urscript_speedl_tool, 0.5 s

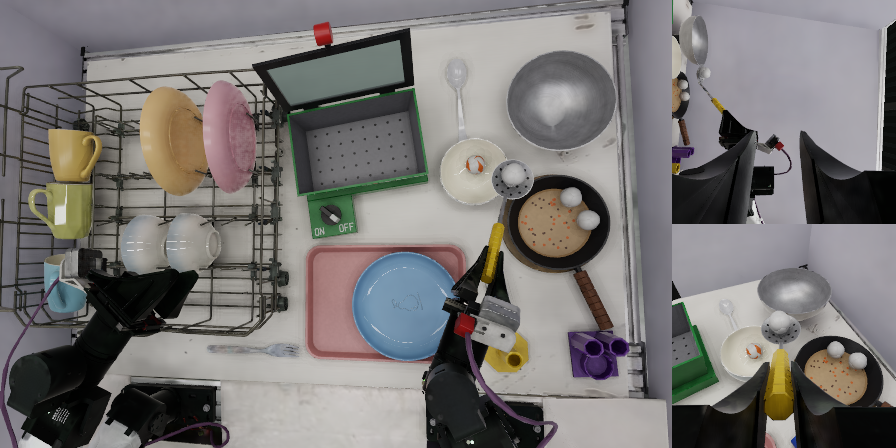R 92 644 3, 37 4 93, 93 0 -37, 16. L -319 537 -21, 60 -2 80, -12 -99 7, 33. Camera 876, -19 98 8, 98 19 0

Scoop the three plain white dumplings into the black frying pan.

speedl(in_tool([-0.073, 0.088, -0.012, -0.21, -0.14, 0.00]), a=5) # right
rq_move(255) # right
speedl(in_tool([0.000, 0.000, 0.000, 0.00, 0.00, 0.00]), a=5) # left
rq_move(161) # left
